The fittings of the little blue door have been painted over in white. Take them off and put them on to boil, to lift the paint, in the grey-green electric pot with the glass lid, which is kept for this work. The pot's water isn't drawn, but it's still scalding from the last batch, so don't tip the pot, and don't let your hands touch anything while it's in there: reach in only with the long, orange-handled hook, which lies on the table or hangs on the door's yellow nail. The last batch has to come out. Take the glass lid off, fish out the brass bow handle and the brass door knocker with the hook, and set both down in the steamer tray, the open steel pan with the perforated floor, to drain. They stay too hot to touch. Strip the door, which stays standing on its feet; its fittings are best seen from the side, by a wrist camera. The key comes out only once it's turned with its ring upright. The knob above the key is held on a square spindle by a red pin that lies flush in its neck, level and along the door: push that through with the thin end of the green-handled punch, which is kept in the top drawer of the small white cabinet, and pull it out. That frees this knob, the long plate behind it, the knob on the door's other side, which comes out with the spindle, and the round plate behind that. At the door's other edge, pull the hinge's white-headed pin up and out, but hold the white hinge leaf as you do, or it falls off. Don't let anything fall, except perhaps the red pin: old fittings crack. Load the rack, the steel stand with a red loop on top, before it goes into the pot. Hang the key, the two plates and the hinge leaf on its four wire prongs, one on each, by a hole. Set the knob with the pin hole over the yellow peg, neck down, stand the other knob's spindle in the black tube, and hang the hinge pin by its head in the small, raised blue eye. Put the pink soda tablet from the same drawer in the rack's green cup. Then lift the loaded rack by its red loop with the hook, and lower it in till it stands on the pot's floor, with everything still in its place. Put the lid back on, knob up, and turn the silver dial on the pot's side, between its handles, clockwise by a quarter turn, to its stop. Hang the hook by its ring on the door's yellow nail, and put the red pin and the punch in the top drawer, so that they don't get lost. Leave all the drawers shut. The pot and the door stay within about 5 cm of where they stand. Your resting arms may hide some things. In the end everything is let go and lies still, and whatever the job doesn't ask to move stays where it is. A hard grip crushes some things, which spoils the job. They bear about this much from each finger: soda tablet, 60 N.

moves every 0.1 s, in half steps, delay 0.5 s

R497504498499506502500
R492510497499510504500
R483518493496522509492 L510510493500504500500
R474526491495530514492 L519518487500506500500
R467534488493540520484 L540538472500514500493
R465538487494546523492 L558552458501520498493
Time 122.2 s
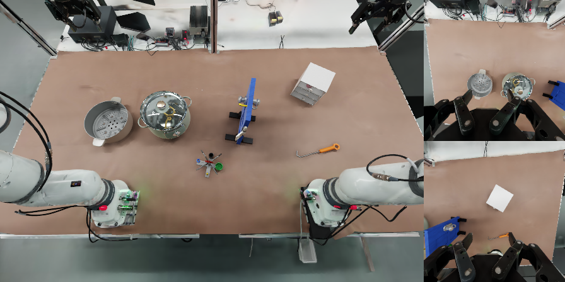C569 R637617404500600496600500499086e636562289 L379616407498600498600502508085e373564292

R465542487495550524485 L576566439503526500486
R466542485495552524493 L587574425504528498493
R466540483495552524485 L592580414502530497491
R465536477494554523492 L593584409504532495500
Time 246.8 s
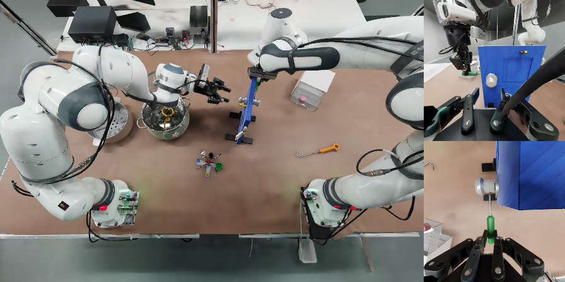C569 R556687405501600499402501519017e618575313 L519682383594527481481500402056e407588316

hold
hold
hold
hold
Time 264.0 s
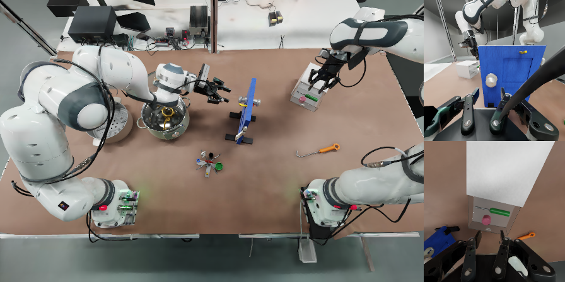C569 R630688394485594469595504468047e636569308 L519682383594527481481500402056e407588316

R479512519493508507500
R479512519494506508500
R479512519495506506500
R482514519495504506500
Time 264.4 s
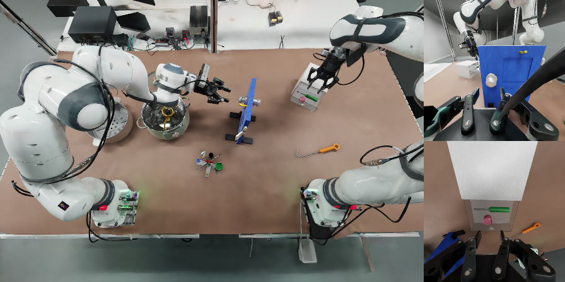C569 R629688395482592466588499453047e636571311 L519682383594527481481500402056e407588316

R482514519495504506500
R482514519495504506500
R482514519495504506500
R482514519495504506500
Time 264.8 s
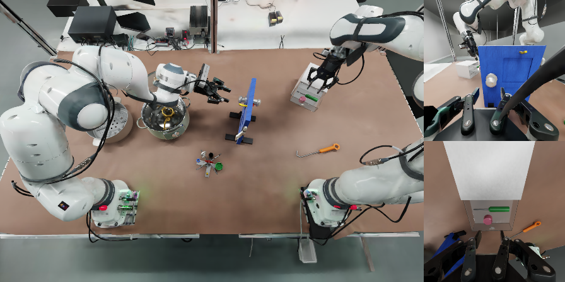C569 R629688395482592465587499451047e636571311 L519682383594527481481500402056e407588316

R484512518495504506500
R491510513495502504500
R496506509
R496500505
R496496502
R497496500
R498496499
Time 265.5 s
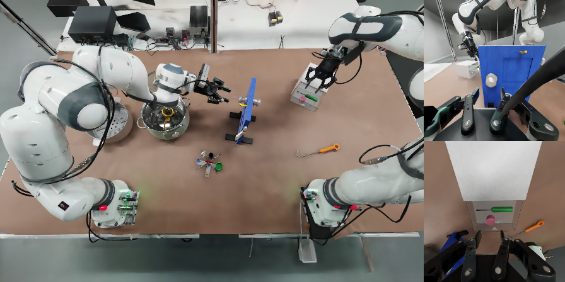C569 R627689396479591464586500450047e636573313 L519682383594527481481500402056e407588316

hold
hold
hold
hold
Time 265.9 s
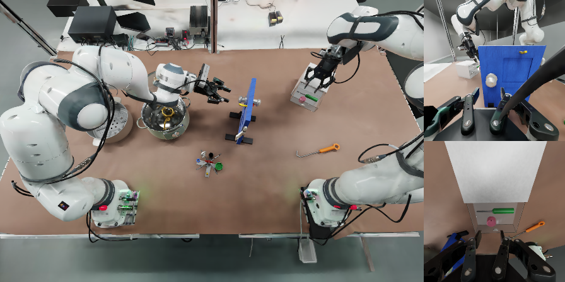C569 R627690397479590463587499450047e636574315 L519682383594527481481500402056e407588316

hold
R496512495
R493524490
R492542484
R490554480
R493550485
R494548491
R496542495
R497538498
R498536499
